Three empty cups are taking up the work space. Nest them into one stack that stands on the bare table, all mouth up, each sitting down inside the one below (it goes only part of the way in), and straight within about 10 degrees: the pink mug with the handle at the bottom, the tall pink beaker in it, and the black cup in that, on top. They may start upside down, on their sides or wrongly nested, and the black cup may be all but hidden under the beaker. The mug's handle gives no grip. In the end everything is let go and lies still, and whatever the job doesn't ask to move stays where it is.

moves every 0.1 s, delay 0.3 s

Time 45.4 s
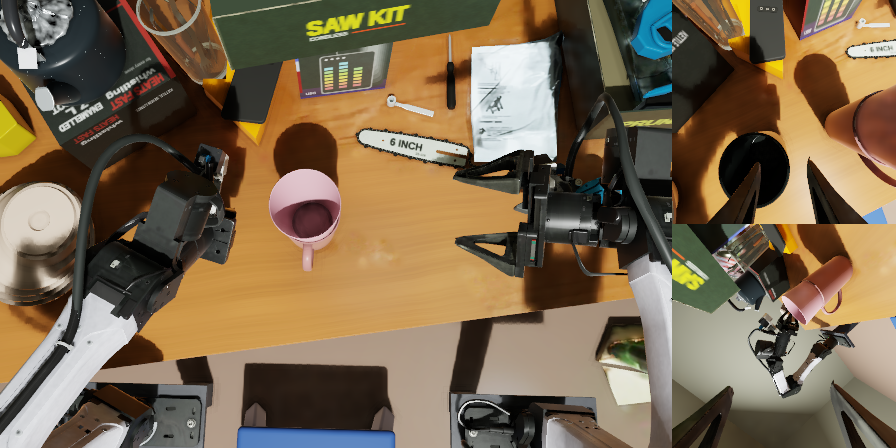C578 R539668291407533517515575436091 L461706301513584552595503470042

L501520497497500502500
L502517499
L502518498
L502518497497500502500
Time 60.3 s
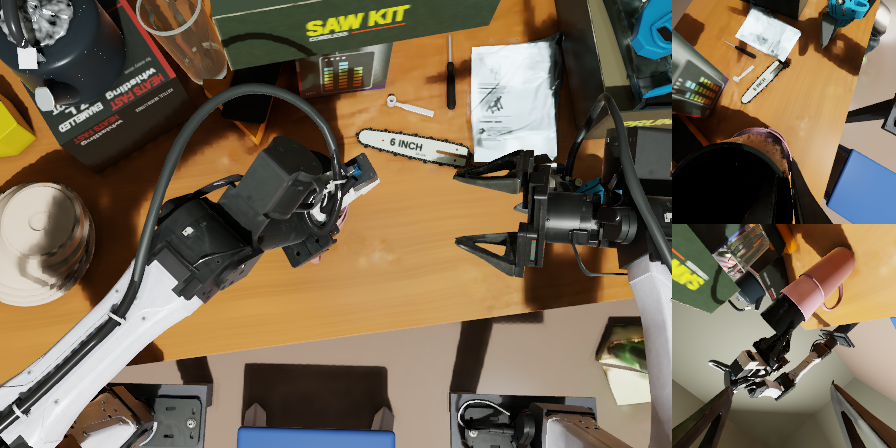C578 R539668291407533517515575436091 L503684295550581531548504412011

L494533495494500506490
L494533495494500506490
L494534495493500506490
L494536495493500506490
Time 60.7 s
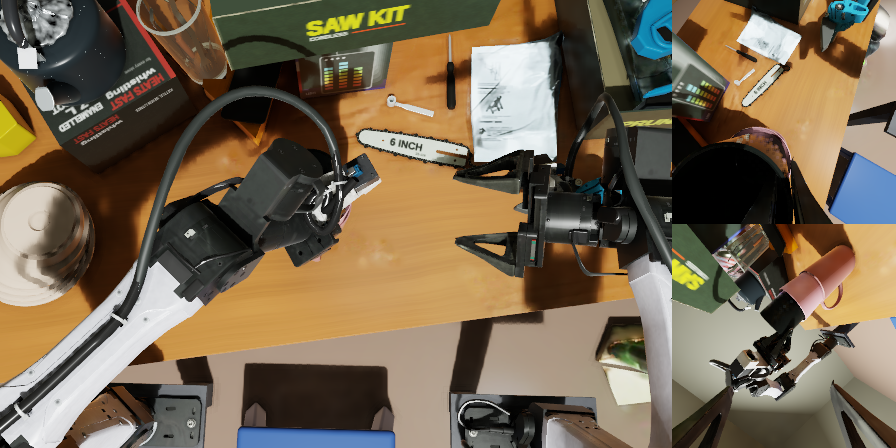C578 R539668291407533517515575436091 L504684296551580532548504413011

L494537495493500507490
L494538495493500507490
L494538495493500507490
L494540495493500507490
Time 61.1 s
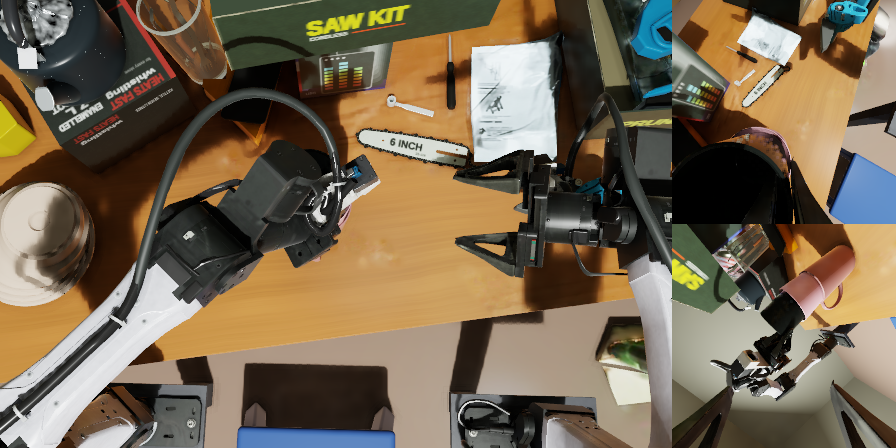C578 R539668291407533517515575436091 L504684296552579533548505413011

L494541495493500507490
L500500500500500500490
hold
hold
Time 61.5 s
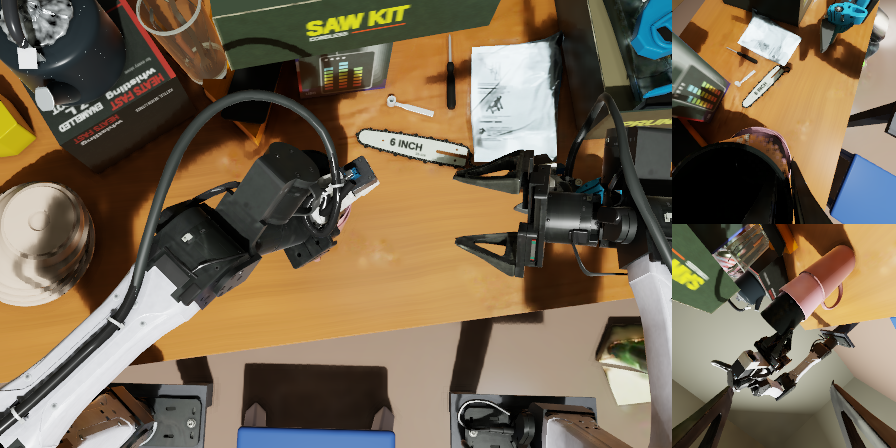C578 R539668291407533517515575436091 L504684295552579533548505413011

hold
hold
hold
hold
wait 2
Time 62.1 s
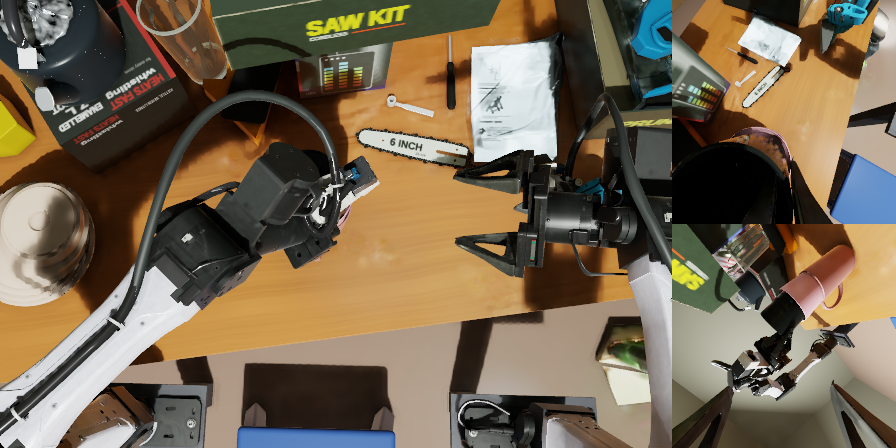C578 R539668291407533517515575436091 L504684296552579533548505413011

L501503501498500502490
L502505502497500503490
L502506502497500504490
L501509501496500504490
L500511500496500504490
L500513500495500505490
L500515500495500505490
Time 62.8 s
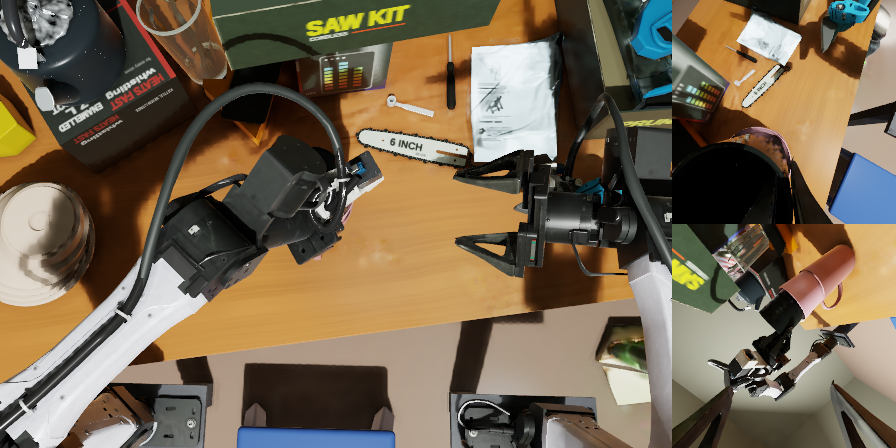C578 R539668291407533517515575436091 L505684296551580532548504412011

L500516500494500506490
L499518499494500506490
L499520499494500507490
L498522498493500507490
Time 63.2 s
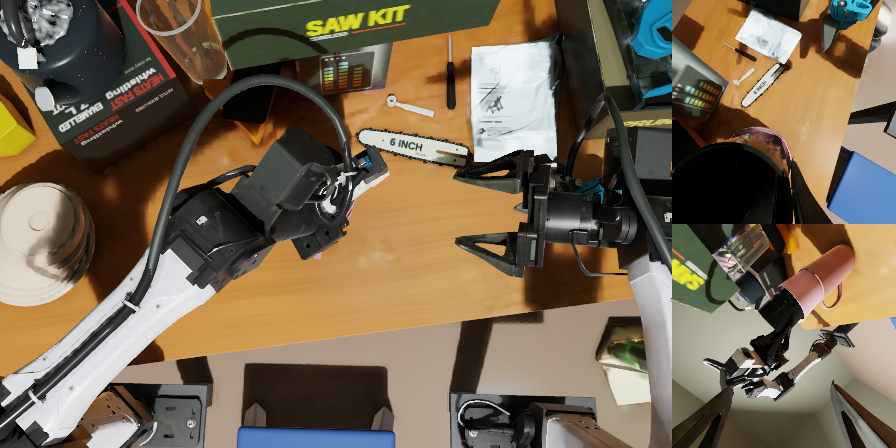C578 R539668291407533517515575436091 L506684297549582530548504412011

L498523499493500508490
L498524499492500508490
L498526499492500508490
L497527498492500508490
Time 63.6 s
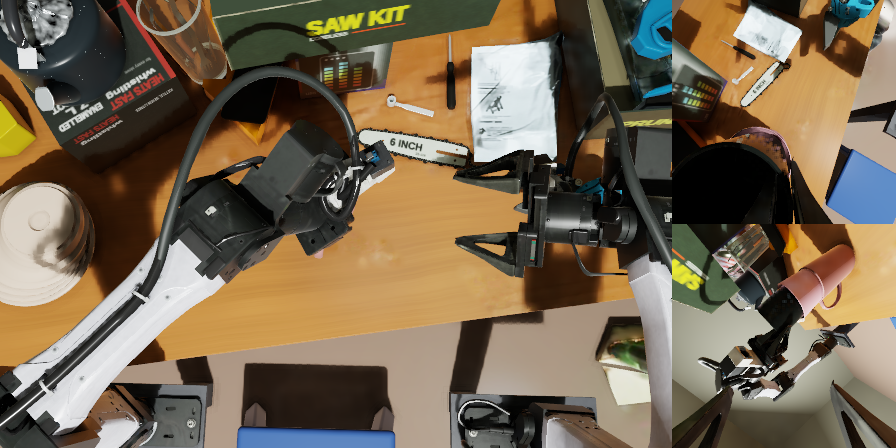C578 R539668291407533517515575436091 L507684298547584528548503412011

L496528497493500508490
L496529497493500507490
L495530496493500507490
L494531496493500507490
